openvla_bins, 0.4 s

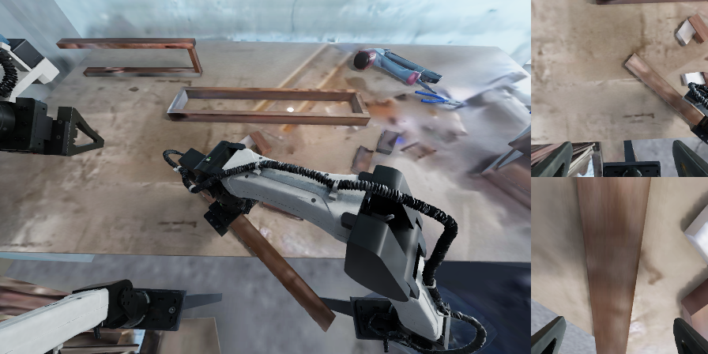R -76 102 523, -1 49 87, 70 -62 36, 94. L -331 -62 320, 4 6 100, 100 5 -4, 90. Camera 560, -1 -51 -86

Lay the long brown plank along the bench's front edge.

128 128 128 129 127 128 255 127 128 128 129 129 129 245
